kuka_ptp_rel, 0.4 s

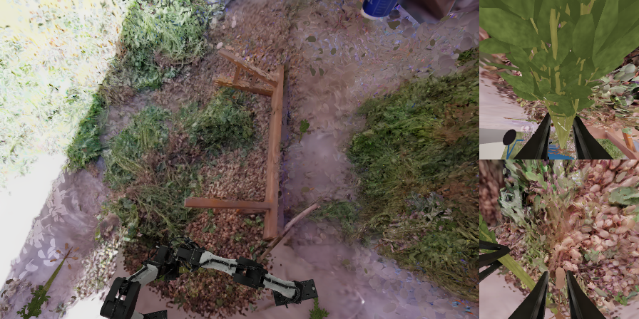R joints 62 140 111 -51 4 35, 244 83 116, 14 11 -98, 45 -89 -3, 27. L joints -26 104 37 -15 24 -108, 205 186 78, -8 -41 -91, 99 -15 -2, 30. Camera 70 -101 1520, 44 -8 -89, -18 -98 0

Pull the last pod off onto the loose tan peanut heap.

R: PTP_REL {A1 0.11, A2 0.06, A3 0.02, A4 0.01, A5 -0.18, A6 0.30}
R: GRIP(16.6)
L: GRIP(0.2)
